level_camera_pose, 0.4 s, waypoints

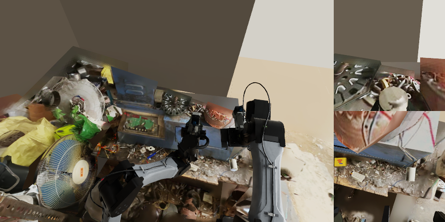R 247 581 382, -1 88 48, 100 2 -1, 92. L 107 594 509, 20 -11 97, 98 0 -20, 24. Camera 902, -2 73 68, 100 3 0
R562645346499588548600502499092 L527649377520489597598500480024

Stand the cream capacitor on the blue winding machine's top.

L528645378521486597598501479000
